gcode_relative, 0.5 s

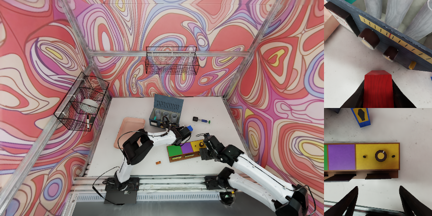R 161 -226 89, 41 5 -91, 16 -99 2, 78. L 304 14 55, 60 22 -77, 33 -94 -1, 36. Camera -121 64 886, 64 -1 -77, -1 -100 0

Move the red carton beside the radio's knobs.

T1 G91 G1 X0.0 Y0.0 Z0.0 A0.0 B0.0 C0.0 S78.5
T2 G91 G1 X0.2 Y0.2 Z-0.3 A0.2 B0.1 C0.1 S56.7
